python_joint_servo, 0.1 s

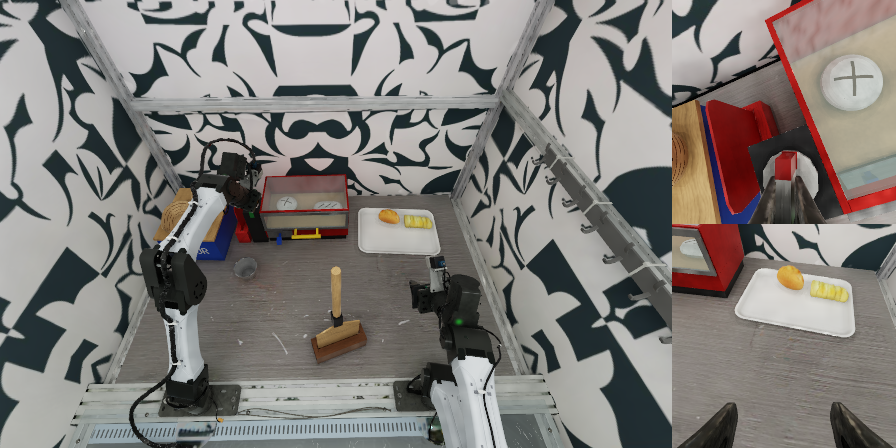R joints -9 32 29 -29 -14 -10, 248 -299 170, 84 12 -54, 15 -99 2, 69. L joints -10 122 123 -55 -4 15, 542 223 196, 58 -2 -82, -33 -92 -21, 14. Camera -120 -47 884, 63 -1 -78, -2 -100 0
right.servo_j([-0.155, 0.567, 0.501, -0.513, -0.252, -0.170])
right.gripper.move(0.069)
left.servo_j([-0.171, 2.136, 2.141, -0.953, -0.076, 0.263])
left.gripper.move(0.014)

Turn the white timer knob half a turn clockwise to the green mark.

right.gripper.move(0.070)
left.servo_j([-0.187, 2.133, 2.135, -0.943, -0.135, 0.908])
left.gripper.move(0.008)
